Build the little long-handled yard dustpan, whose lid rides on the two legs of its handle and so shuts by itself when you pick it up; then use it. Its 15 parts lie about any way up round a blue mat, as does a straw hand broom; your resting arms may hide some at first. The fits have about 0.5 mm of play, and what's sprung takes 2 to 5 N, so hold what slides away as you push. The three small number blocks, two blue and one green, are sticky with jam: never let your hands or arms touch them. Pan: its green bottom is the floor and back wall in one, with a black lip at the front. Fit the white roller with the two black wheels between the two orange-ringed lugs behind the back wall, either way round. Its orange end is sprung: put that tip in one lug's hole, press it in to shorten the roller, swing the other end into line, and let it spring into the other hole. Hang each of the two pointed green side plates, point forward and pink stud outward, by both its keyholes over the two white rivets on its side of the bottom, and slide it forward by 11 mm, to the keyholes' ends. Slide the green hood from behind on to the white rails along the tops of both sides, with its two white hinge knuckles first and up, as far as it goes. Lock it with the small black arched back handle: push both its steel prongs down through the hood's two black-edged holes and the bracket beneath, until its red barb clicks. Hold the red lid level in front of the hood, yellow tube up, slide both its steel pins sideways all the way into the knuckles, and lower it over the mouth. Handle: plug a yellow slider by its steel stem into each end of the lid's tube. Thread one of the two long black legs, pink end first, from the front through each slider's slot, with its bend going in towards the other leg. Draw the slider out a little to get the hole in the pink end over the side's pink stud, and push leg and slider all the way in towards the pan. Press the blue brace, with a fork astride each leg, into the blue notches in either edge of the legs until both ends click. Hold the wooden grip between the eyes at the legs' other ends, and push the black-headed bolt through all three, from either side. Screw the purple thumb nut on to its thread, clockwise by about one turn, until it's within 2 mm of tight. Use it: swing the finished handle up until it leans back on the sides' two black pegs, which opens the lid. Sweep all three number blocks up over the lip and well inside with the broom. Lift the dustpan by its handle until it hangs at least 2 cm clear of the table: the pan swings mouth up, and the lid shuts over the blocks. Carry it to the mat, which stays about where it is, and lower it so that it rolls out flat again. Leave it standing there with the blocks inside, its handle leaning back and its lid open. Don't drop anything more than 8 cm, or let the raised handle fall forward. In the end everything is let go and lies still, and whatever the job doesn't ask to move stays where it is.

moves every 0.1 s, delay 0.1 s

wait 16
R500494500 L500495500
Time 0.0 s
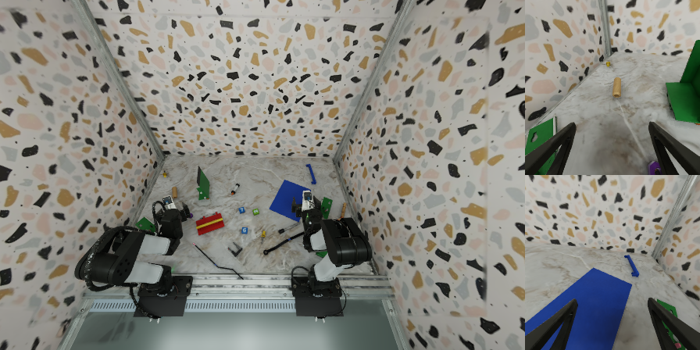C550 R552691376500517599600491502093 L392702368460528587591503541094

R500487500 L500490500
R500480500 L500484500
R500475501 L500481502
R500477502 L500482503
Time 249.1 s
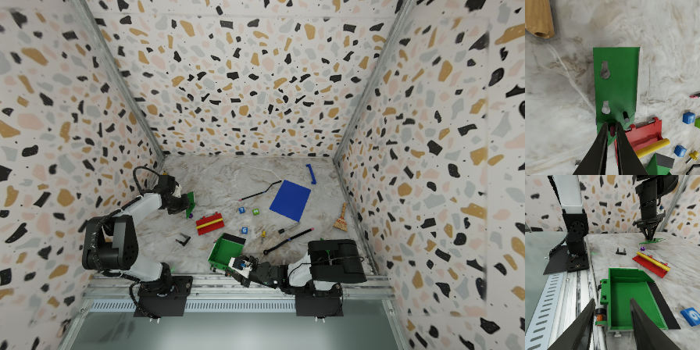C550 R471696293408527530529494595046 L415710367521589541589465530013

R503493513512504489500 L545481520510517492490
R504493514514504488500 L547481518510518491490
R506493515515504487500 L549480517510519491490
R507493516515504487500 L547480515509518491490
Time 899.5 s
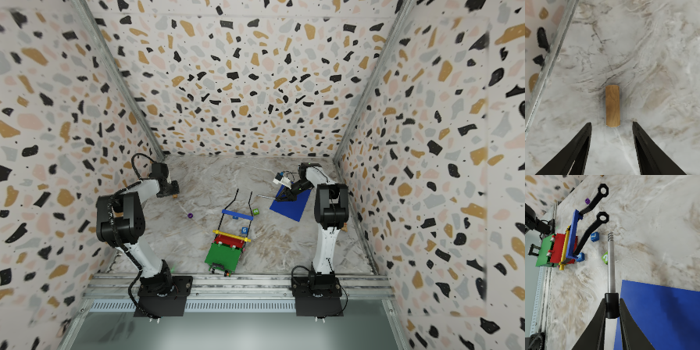C550 R524693369426566485524547585017 L384710392484584552594496535054

R495490498498500505490 L497520506
R495489498498500505490 L497525506
R495491499498500505490 L496524506
R496492499499500504490 L496521506
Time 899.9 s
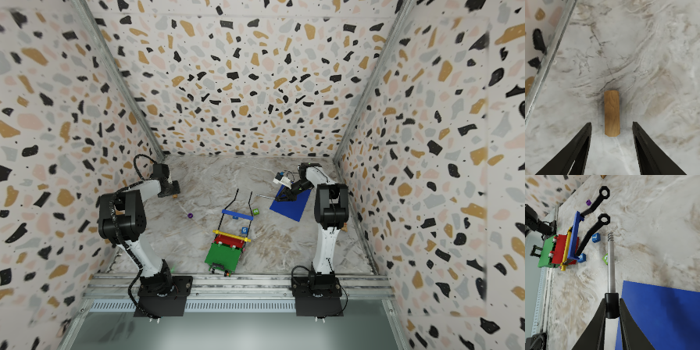C550 R523692368426565484524548584017 L383714394484584552594496535054

R496492499499500504490 L497515504
R496493499499500504490 L498512505
R496493499499500504490 L498512505
R497493499499500503490 L498515506
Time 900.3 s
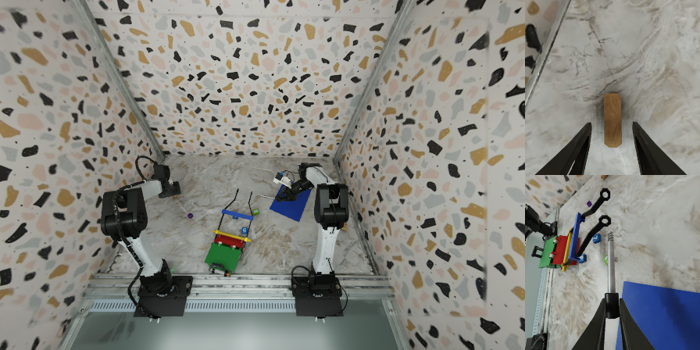C550 R523692368425564484524548584017 L382717395484584552593496535054

R497493499499500503490 L497516506
R497493499499500503490 L497514506
R497493499499500503490 L497509505
R497494499499500503490 L498505505
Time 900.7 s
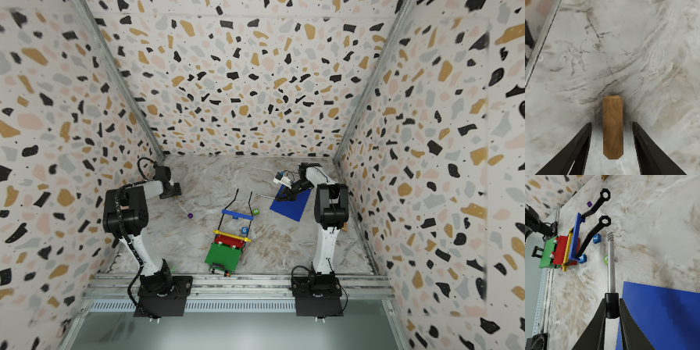C550 R523692368425564484524548584017 L382720395484584551593496536054

R497494499499500503490 L499504505
R497494500 L499504504
R497494500 L499504504
R498495500 L499505504
R498495499 L499504504
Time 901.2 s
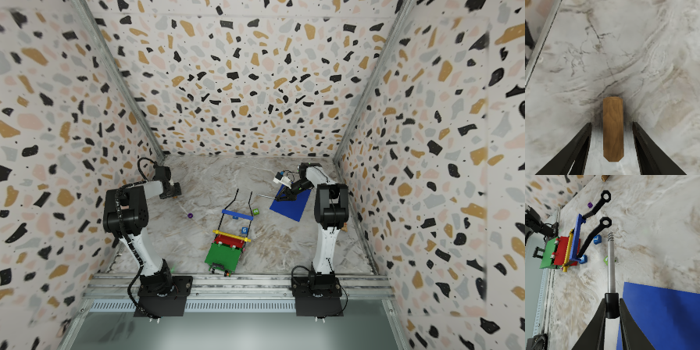C550 R523691368425564484524548584018 L382720396484584552593496536054

R498495499 L499504504
R498495499 L499505504
R498495499 L499505504
R498495499 L499505503
R498495500 L499505503
R498496500 L499505503
R498496500 L499505503
R498496500 L499505503
R498496499 L499504503
R498495500 L499502503
R498496500 L499499503
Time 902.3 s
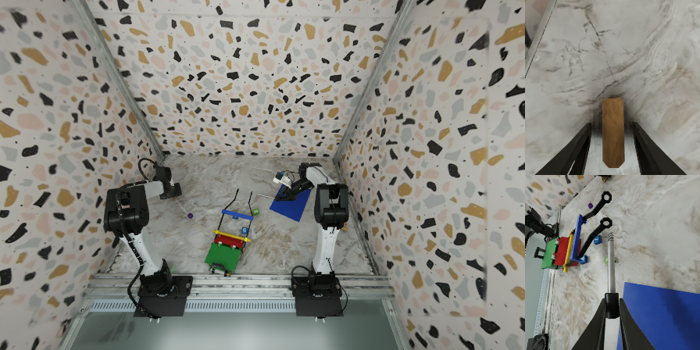C550 R523691368424563484524549584018 L382722396484584551593496536054

R498497500 L500497503
R498497499 L500497503
R499498499 L500498503
R499498499 L500497503
R499498499 L500497503
R498498499 L500497503
R499498499 L500498503
R499498499 L500498503
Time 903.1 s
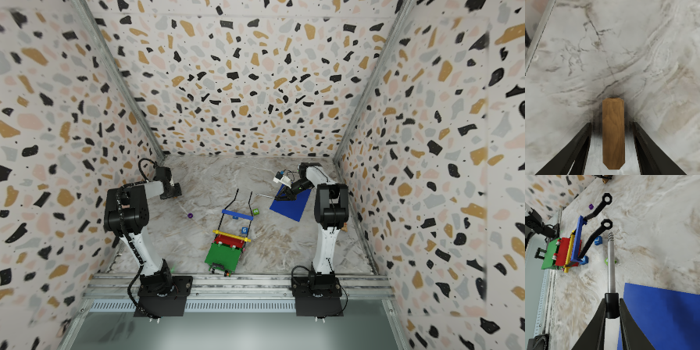C550 R523691368424563484523549584018 L382722396484584551593496536054

R499498499 L500498503
L500497503
L500498503
L500498502
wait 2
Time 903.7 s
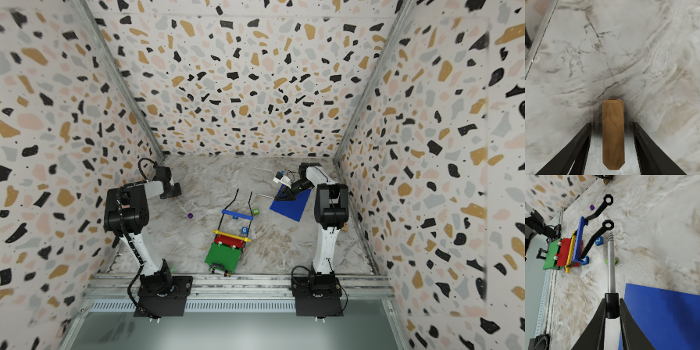C550 R522690368423562484523550584018 L382722396484584551593496536054

hold
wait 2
L500499501500499500460
L500500501500499500460
L500500500500499500465
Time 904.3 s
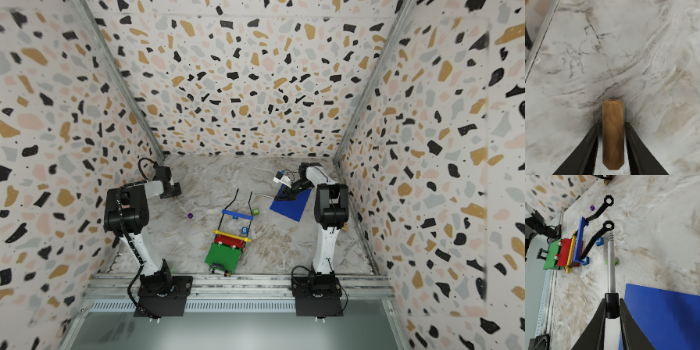C550 R522690368423562484523550584018 L382721397484584552593496536029

L500501499499499500477
L500501499499499500477
L500501499499499500477
L500502498
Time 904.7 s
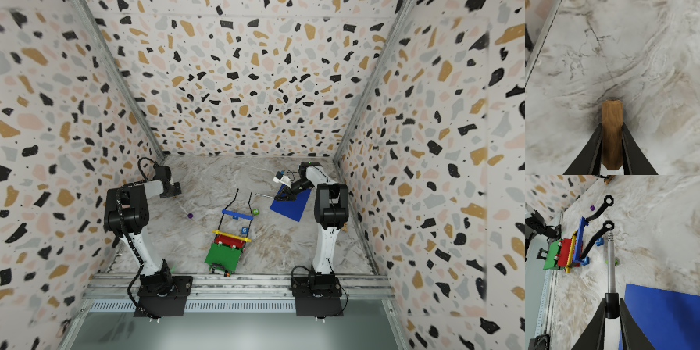C550 R522690368423562484523550584018 L382721397484584552593496536024

L501502498
L501502498
L501502498
L501502498
L501502498
L501502498
L501501498
L500501498
L500494498
L500486497
L500480497
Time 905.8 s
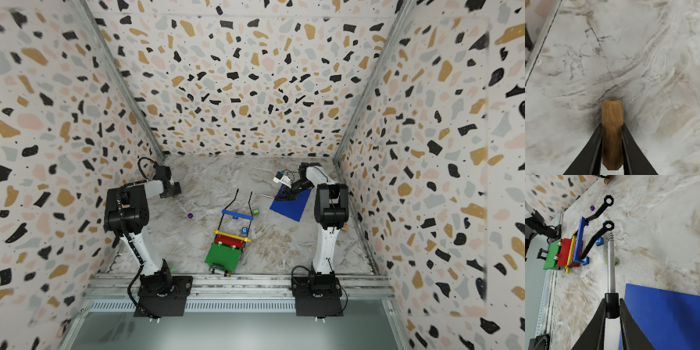C550 R522690368423562484523550584018 L382721397484584552593496536024

L501475496
L509468501502504501490
L517462507505509502490
L527453513508515503490
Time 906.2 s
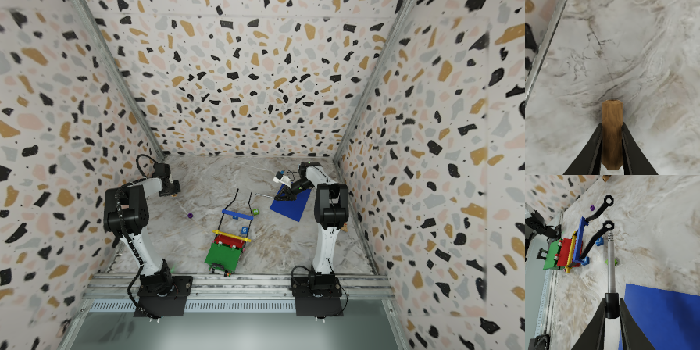C550 R522690368423562484523550584018 L382717397484585551593496536024

L539448517510521504490
L547443517511525505490
L549441516512526505490
L548441512512526505490
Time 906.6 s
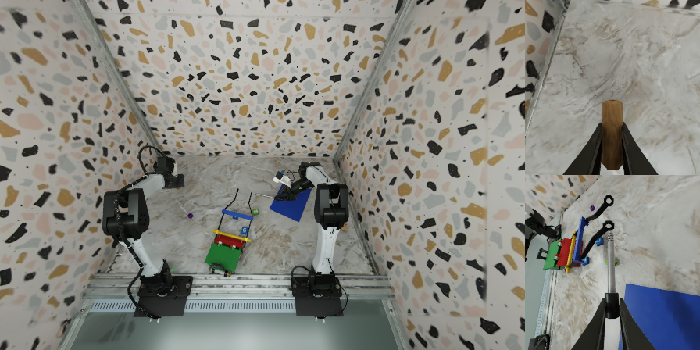C550 R522690368423562484523550584018 L390706403489580558597497522024

L548441509512526506490
L549443505512526506490
L550443502513526506490
L550446498512526506490
